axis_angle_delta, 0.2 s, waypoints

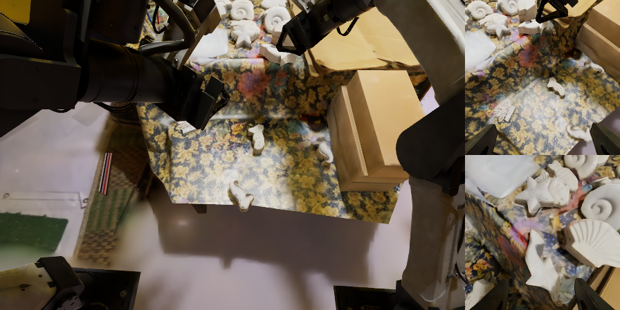R 543 -103 189, 40 48 -78, 77 -64 -1, 65. L 316 63 277, 57 -43 -70, -61 -79 0, 92. Camera 59 -9 551, 44 5 -90, 6 -100 -3

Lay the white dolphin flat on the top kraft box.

right position: 0.1 0.2 -0.5; rotation: -0.06 0.10 -0.99 1.1
left position: 0.0 0.0 0.0; rotation: -0.68 -0.73 -0.09 0.1
